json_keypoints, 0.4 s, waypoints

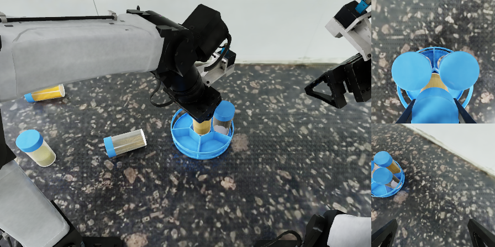R 285 -264 197, 54 39 -75, 58 -82 -1, 94. L 283 -24 104, 26 -26 -93, -72 -69 -1, 47. Camera -78 -1 547, 59 2 -81, 2 -100 -1
{"right": {"points": [220.0, -310.7, 286.7, 251.6, -217.6, 197.3, 317.4, -310.9, 196.4]}, "left": {"points": [252.4, 6.6, 216.1, 259.1, -47.3, 104.0, 307.3, -1.3, 104.5]}}

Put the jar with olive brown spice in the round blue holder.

{"right": {"points": [220.2, -310.7, 287.6, 251.2, -217.7, 197.8, 317.4, -310.9, 196.9]}, "left": {"points": [249.9, 8.0, 198.0, 273.1, -30.5, 86.2, 288.5, -15.7, 86.4]}}
